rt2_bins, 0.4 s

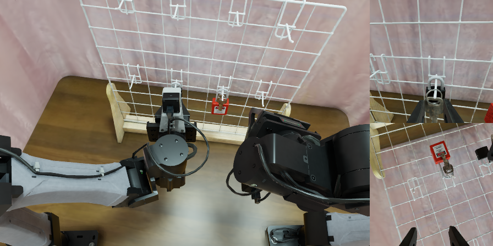R 173 -153 319, 89 6 -46, 11 94 33, 41. L 270 16 241, 100 -3 0, -3 -100 -1, 24. Camera -83 -1 720, 52 -1 -85, -2 -100 0

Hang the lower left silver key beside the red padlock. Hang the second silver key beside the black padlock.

0 128 128 128 128 128 128 142 130 128 124 130 130 130 206
